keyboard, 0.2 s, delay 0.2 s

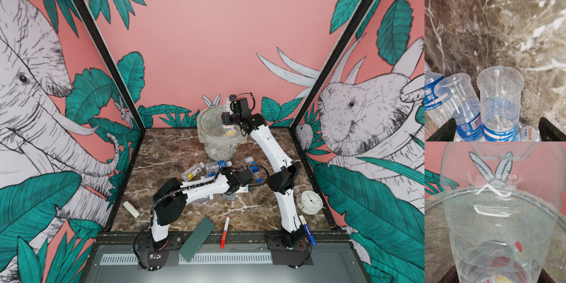R 91 578 649, -27 55 79, 96 9 27, 63. L 85 799 334, 0 93 36, -7 36 -93, 80. Camera 890, 0 78 63, 100 0 0

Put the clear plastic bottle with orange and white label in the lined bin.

R> f4 k1 x6 L> f5 w1
